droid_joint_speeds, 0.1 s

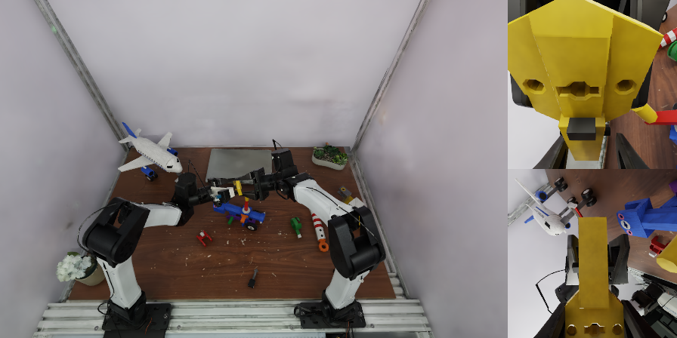R joints 21 100 72 -12 -52 97, 364 -14 205, 14 90 -40, -68 -21 -71, 50. L joints -24 109 51 47 41 53, 399 9 157, 42 -90 -13, -68 -21 -70, 47. Camera -120 -53 896, 63 -1 -78, -1 -100 1

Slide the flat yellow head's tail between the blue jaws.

[0.00, 0.00, 0.00, 0.00, 0.00, 0.00, 0.62, 0.00, 0.00, 0.01, 0.00, 0.00, 0.00, 0.52]
